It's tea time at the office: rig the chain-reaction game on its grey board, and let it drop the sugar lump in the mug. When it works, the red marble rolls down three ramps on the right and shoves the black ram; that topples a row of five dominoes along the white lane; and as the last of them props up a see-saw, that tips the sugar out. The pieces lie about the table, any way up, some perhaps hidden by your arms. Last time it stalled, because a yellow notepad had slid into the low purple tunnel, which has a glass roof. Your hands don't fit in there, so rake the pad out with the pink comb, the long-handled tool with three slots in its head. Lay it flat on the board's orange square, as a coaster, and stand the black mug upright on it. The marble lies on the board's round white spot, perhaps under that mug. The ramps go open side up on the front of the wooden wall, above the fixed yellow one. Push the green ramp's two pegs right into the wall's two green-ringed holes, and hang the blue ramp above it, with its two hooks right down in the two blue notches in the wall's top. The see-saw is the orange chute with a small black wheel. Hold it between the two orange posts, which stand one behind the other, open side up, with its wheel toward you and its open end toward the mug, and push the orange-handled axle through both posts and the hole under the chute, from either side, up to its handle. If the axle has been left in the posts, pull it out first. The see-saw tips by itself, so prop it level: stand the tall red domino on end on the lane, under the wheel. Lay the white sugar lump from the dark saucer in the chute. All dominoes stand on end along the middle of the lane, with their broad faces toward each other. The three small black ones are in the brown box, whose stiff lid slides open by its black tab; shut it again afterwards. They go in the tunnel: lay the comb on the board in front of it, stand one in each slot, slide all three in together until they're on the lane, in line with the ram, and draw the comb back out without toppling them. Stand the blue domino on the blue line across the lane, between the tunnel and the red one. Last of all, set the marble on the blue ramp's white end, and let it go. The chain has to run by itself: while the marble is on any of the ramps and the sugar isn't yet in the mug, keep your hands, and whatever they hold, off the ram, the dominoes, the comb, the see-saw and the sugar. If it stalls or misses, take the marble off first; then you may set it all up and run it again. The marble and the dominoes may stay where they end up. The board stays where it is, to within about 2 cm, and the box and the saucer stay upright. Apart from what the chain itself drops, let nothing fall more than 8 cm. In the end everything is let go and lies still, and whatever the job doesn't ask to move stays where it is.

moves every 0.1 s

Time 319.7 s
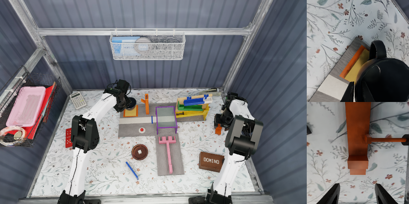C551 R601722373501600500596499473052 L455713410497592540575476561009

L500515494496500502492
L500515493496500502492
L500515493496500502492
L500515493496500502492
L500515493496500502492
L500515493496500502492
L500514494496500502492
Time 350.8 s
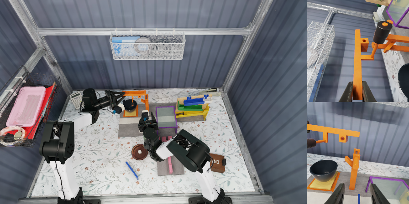C551 R494694385495499600599488505038 L462679406584507553501599487012

R498509509497500508500 L494487510514501501490
R498508510498500506500 L494490509510501500490
R499509510498500504500 L494493510508500500490
R498510509498500503500 L494494510507500500490
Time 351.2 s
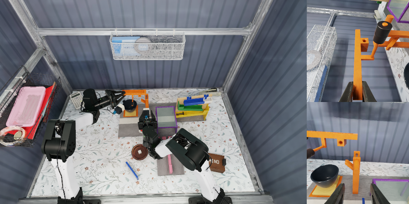C551 R494694388497498600600496503038 L462679407585504553499600494012

R498509509498500502500 L493495510507500500490
R497508509498499502500 L493495511506500500490
R498509506 L493494509505500499490
R499510504497499499500 L493492508505500499490
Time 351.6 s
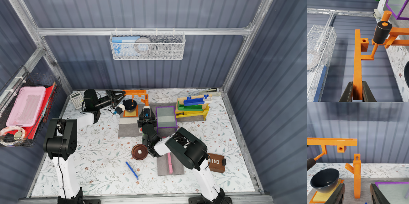C551 R493693390497497600600500503038 L462681409585503553499600496012

R499512501497499498500 L493490506504500499490
R499512501497499498500 L493490505504500499490
R499512501497499498500 L493490506503499499490
R499511501497499498500 L493490506503499499490
R499511501497499498500 L493490506503499499490
R499511501497499497500 L493491506503499499490
R499511501497499497500 L493490506503499499490
R499511500497499497500 L493490506503499499490
R499511500497499497500 L493490506503499499490
R499511500497499498500 L493490506503499499490
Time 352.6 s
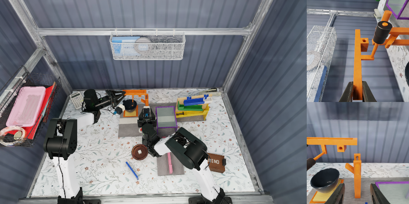C551 R493693390497498600600500503038 L462680409585503553499600497012

R500511500497499498500 L493490506503499499490
R500510500497499498500 L494492505
R499510500497499497500 L496496503
R499510500497499497500
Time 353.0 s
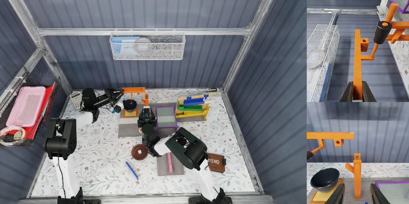C551 R493693390497498600600500503038 L460678410584501554499600501012

R499510500497499497500
R500510500498499498500
R500509500498499498500
R500509500498499498500
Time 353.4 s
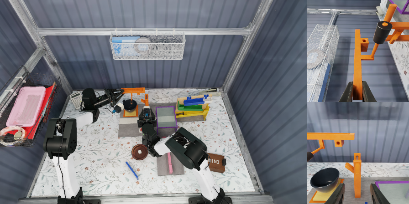C551 R493693390497498600600500503038 L460678410584501554499600500012

R499509500498499498500
R500509500498499498500
R500510500498499498500
R499509500498499498500
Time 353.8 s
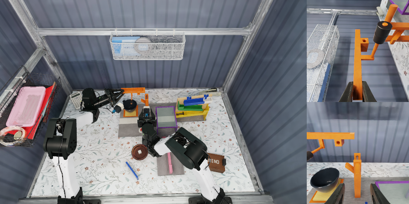C551 R493693390497498600600500503038 L460678410585501553500600500012

R500509500498499498500
R500509500498499498500
R500509500498499498500
R499509500498499498500
R500509500498499498500
R500509500498499498500
R499509500498499498500
R500508500498499498500
R500508500498499498500
R500508500498499498500
R500508500498499498500
R500508500498499498500
R499511509497498498500
R499513517496497498500
R499512519496498498500
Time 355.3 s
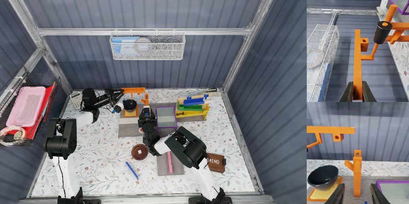C551 R493697393496501600600498504038 L460678410585501553500600500012

R498506518498498499500
R495502514
R494501512
R496500508
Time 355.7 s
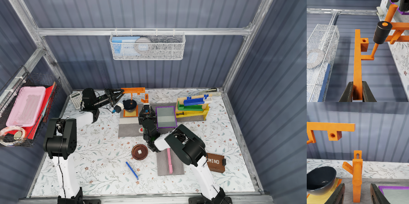C551 R493698398495502600600498505038 L460678410585501553500600500012

R498495510500500501500
R499491513502501502500
R499491511502501503500
R500495507
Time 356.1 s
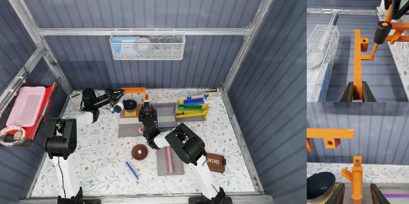C551 R493696401496500600600499504038 L460678410585501553500600500012

R499500502
hold
hold
R498499500
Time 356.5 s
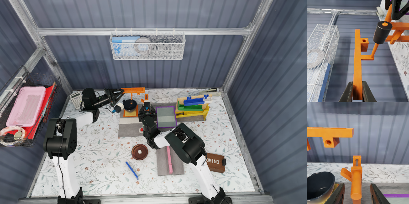C551 R493696401496501600600499504038 L460678410585501553500600500012

R498498500
R498498500
R498498500
R498498500
R499498500
R499498500
R499498500
R499499500500500500462
R499499500500500500462
R499499500500500500483
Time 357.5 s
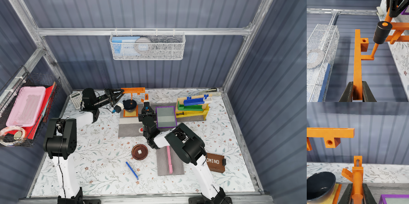C551 R493696402495501600600499505013 L460678410585501553500600500012

R500498500500501500487
R500498500500501500487
R500499500500501500487
R503492490502502502490
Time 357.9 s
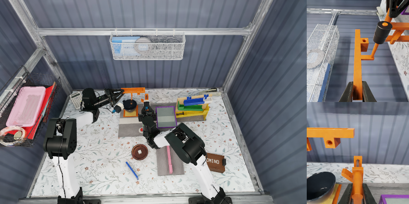C551 R493696402495501600600499505013 L460678410585501553500600500012

R504485480504503504490
R506485470504503504490 L510495502503499501490
R507486462503503503490 L521491503506498501490
R507486462502503503490 L527491503506499501490
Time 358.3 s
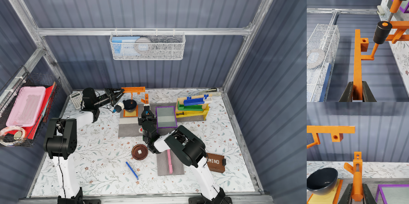C551 R493696394496500600600500504013 L461677411584500554499600502012

R508486466502503503490 L529493502506499501490
R507486474502503503490 L524497501504500501490
R506490479502502502490 L514505501502499500490
R504492483502501502490 L508509501500498500490
